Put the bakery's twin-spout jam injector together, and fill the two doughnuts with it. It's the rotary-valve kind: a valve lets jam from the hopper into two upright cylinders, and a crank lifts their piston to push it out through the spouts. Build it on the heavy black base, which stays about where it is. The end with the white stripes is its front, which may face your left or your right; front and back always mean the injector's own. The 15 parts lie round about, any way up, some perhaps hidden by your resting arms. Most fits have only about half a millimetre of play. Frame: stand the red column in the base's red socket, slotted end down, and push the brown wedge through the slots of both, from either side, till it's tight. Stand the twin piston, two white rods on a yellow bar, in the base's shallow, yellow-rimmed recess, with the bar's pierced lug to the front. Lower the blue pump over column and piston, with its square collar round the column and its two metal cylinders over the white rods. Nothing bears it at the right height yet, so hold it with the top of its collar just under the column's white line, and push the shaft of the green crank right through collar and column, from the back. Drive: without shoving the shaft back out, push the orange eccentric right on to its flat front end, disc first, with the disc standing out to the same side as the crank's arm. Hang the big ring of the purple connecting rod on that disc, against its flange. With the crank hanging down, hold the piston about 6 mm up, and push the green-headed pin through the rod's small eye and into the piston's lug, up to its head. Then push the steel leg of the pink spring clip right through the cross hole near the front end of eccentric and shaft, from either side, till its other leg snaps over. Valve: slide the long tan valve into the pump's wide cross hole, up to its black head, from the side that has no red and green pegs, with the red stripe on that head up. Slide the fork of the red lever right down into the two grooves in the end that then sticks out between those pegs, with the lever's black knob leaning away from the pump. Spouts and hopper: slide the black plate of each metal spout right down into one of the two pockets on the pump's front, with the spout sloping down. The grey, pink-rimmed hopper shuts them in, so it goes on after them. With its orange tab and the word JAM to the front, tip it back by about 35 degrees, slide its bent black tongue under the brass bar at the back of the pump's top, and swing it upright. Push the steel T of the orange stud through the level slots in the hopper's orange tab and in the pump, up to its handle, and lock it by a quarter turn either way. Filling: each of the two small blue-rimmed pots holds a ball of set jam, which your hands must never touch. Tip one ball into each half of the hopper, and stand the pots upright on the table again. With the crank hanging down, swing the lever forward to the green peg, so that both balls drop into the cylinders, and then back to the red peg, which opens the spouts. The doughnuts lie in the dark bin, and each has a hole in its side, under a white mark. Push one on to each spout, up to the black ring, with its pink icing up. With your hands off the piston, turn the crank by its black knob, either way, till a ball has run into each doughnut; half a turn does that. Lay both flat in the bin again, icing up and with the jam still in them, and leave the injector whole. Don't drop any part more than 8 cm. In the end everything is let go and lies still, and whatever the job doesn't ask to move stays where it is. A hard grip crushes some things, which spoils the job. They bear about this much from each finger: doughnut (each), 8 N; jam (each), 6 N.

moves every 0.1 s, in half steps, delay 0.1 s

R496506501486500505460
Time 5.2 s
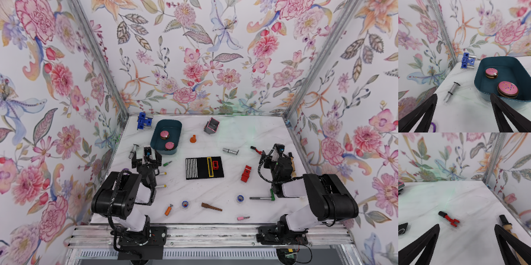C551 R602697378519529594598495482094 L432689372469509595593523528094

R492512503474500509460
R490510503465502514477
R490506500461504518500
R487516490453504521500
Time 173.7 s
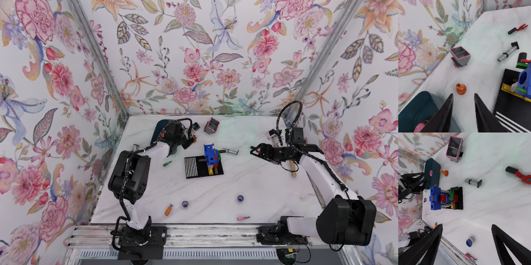C551 R573677361445572543582556511084 L494689399554556563560527425037

R516482491554466479500 L497536520466456488500
R516482491553466477500 L495538519470454487500
R516482491553466477500 L491538522473452488500
R514484492552468476500 L489538521476452488500
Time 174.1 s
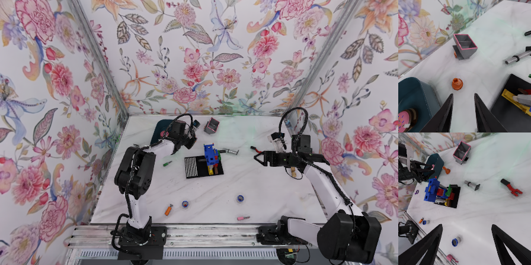C551 R576677357447568551585541533084 L494697401542565563576512437037

R508486491549470478500 L490534520482456489500
R505484496541474481500 L491522517487464490500
R504484499538478484500 L494516515491470492500
R503484500535480486500 L495510516495474494500
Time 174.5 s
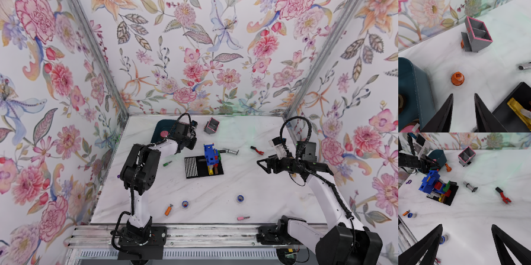C551 R579678354449565556584525548084 L492704403533570563588502452037

R503486500530482487500 L497506515498478494500
R501486502527484489500 L498506511498482494500
R498484504524486492500 L500502510499486496500
R500488500526486491500 L503496510500492497500
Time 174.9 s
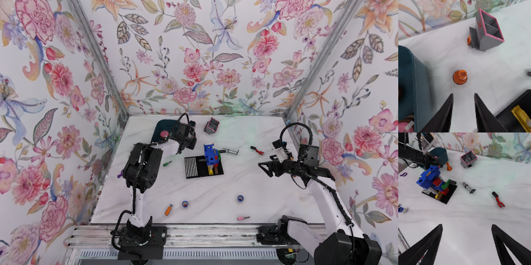C551 R580678353450563560583514555084 L491707404528572564592499461037

R502488499529484488500 L504490509
R503488498529484488500 L506488508
R500486503521486491500 L506490505
R495484506516490495500 L506490505
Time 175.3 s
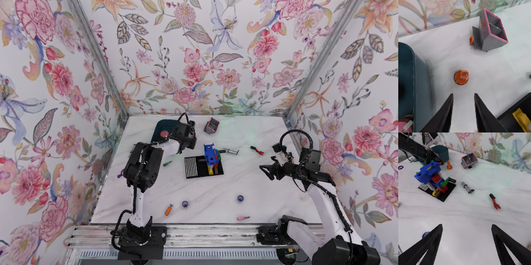C551 R581679351451561563581504559084 L491707404527572564593498463037

R493484508513492500500 L506490505
R493486508511494502500 L506490505
R495486506510494503500 L504494502
R493486508508494504500 L503496500
